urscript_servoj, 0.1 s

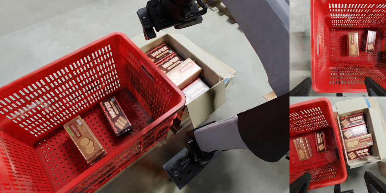R joints -15 75 88 -77 0 -2, 276 -268 583, 40 -9 -91, -22 -97 0, 92. L joints 4 76 82 -73 3 3, 290 215 553, 38 -1 -93, -1 -100 1, 92. Camera -6 2 911, 40 -30 -87, -60 -80 0
servoj([-0.2607, 1.3165, 1.5322, -1.3493, -0.0078, -0.0308]) # right
rq_move(0) # right
servoj([0.0642, 1.3307, 1.4315, -1.2712, 0.0484, 0.0587]) # left
rq_move(0) # left

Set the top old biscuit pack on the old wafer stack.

servoj([-0.3028, 1.3389, 1.4312, -1.2280, 0.0840, 0.1666]) # right
servoj([-0.0186, 1.3231, 1.3026, -1.1205, -0.0100, -0.0458]) # left
